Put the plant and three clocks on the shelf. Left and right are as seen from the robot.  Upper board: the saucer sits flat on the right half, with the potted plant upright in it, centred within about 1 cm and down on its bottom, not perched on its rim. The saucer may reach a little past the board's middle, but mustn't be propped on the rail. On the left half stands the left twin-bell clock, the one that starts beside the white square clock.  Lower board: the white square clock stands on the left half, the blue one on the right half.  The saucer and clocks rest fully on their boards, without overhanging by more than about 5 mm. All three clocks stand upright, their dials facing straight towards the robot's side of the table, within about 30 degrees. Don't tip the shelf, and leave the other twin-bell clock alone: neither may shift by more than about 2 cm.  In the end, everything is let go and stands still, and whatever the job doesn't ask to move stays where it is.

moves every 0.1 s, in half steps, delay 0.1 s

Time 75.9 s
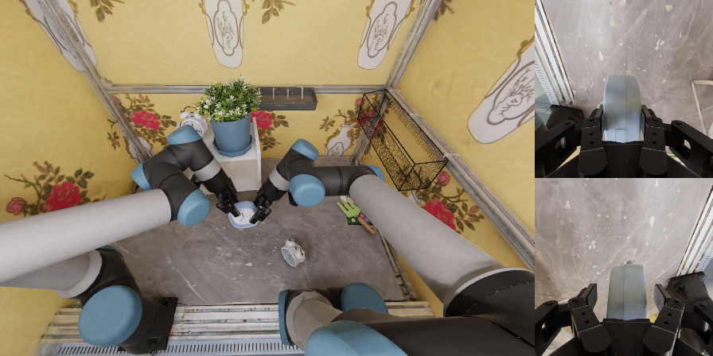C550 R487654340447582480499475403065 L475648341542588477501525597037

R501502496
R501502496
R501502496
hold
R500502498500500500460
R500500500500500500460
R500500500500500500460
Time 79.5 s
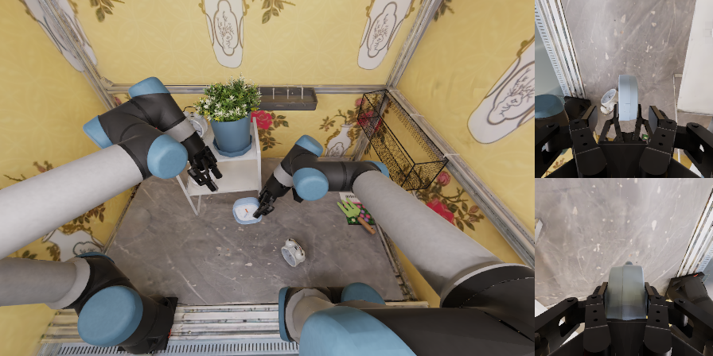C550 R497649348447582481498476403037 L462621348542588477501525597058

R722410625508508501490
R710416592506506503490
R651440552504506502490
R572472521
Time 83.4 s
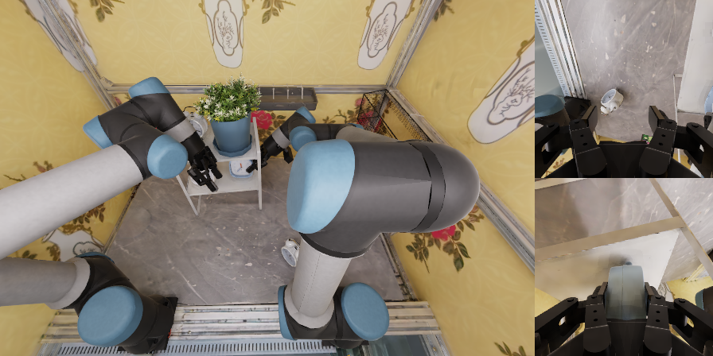C550 R482648391429569483501477403036 L462621348542588477501525597058

R499508496
R499508496
R501508496
R500500500
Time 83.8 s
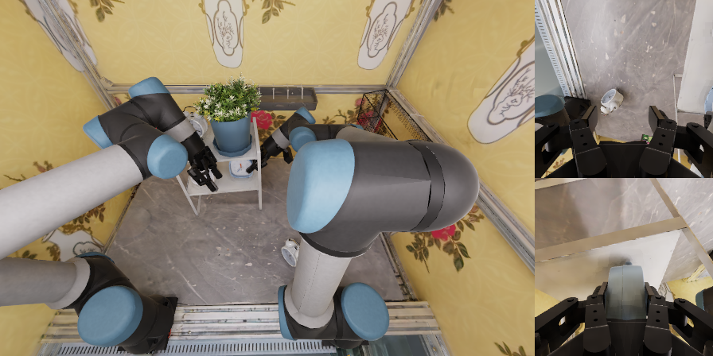C550 R482649391429569484501478403036 L462621348542588477501525597058

hold
hold
R501506496
R500504498500500500514
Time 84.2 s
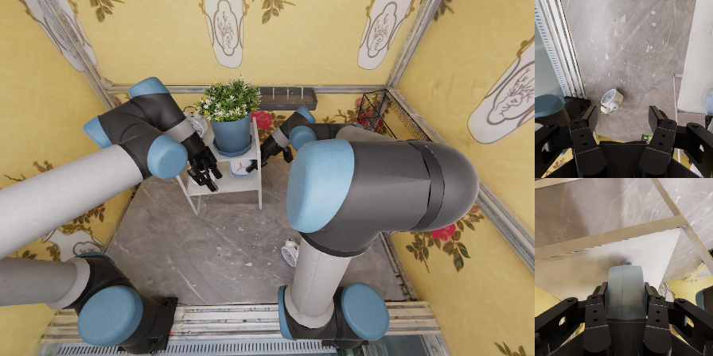C550 R482648391429569483501477403037 L462621348542588477501525597058

hold
hold
R500502498500500500496
R500502500500500500489
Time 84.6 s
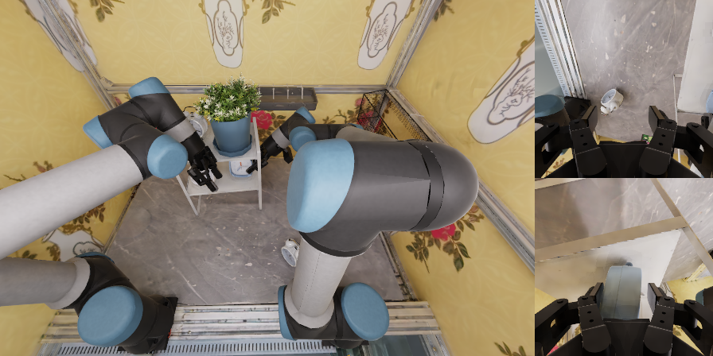C550 R482648391429569483501477403050 L462621348542588477501525597058

R500502500500500500490
hold
hold
R500500500500500500505
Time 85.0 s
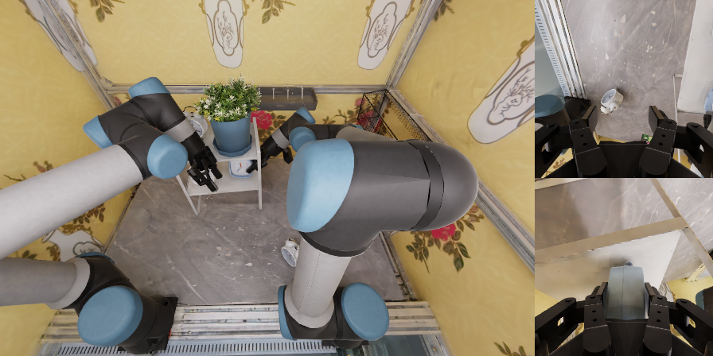C550 R482649391429569483501477403039 L462621348542588477501525597058

R500500500500500500505
R500500502500500500507
hold
R500500502500500500506
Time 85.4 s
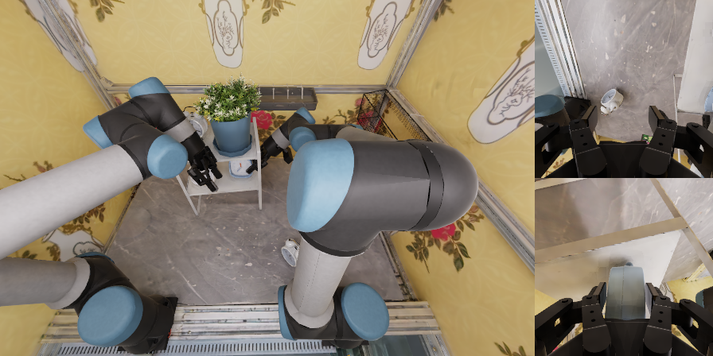C550 R482649391429569483501477403045 L462621348542588477501525597058

hold
R500500500500500500508
hold
hold
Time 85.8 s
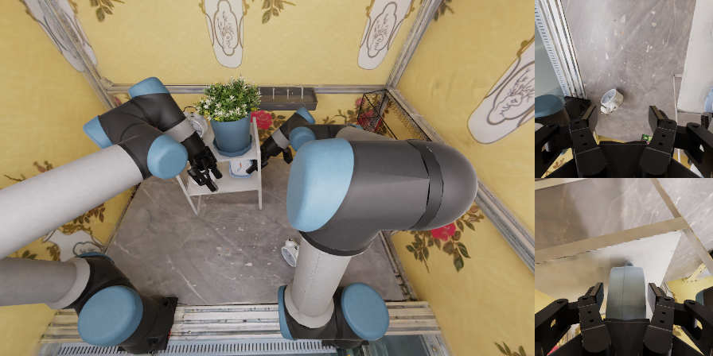C550 R482649391429569483501477403055 L462621348542588477501525597058

hold
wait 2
R529472508
R559444514
R584418521
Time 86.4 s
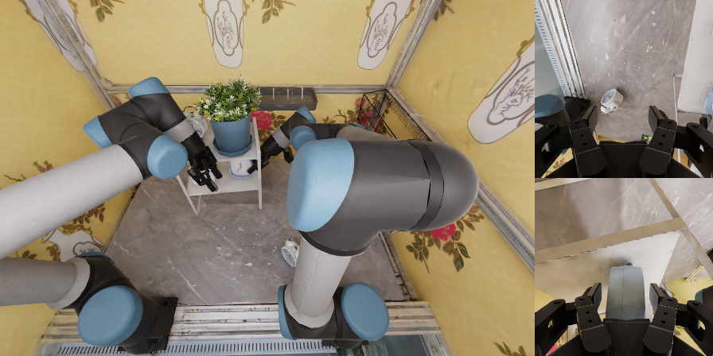C550 R484647392429569483501477403055 L462621348542588477501525597058

R584418521
R584416521502500500530
R584416521502500500530
R557444513502500500529
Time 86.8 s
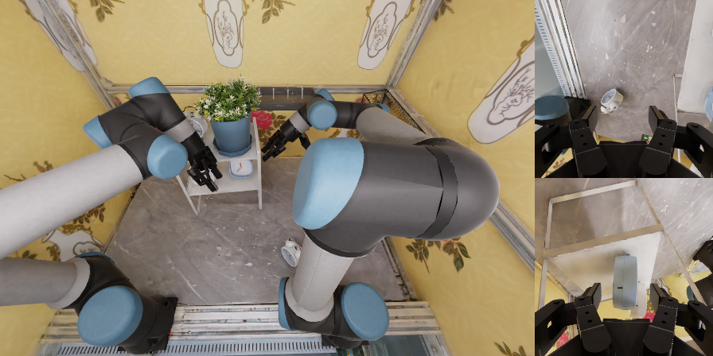C550 R499633395429568483501477403062 L462621348542588477501525597058

R528474506502500500515
R504496499
R502496500
hold
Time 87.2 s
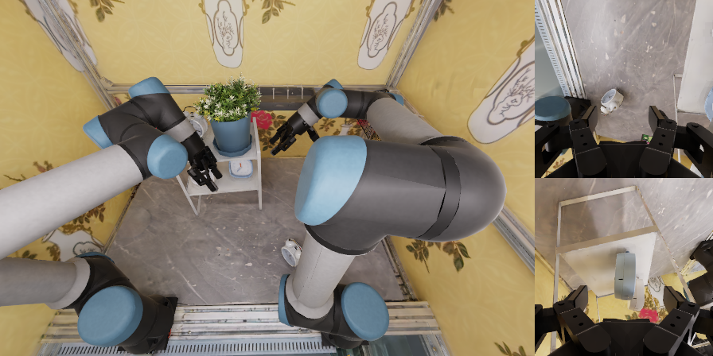C550 R504628396429568483501477403084 L462621348542588477501525597058

hold
hold
hold
hold
